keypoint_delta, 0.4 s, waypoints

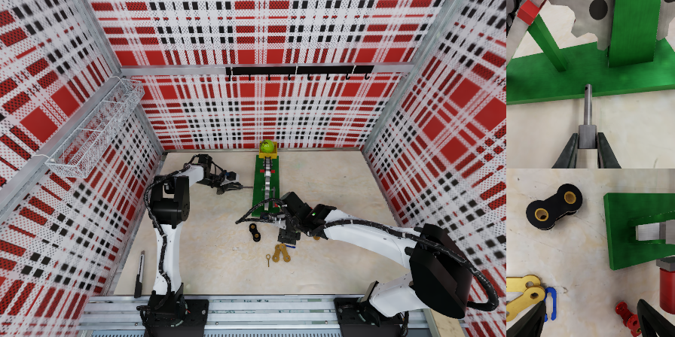R 105 716 317, -26 89 36, 19 -32 93, 86. L -79 758 524, 87 48 7, -6 25 -97, 17. Camera 806, -1 77 64, 100 1 0

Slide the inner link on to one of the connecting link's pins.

R401501515598497427502551425 L500500500501497515499504486
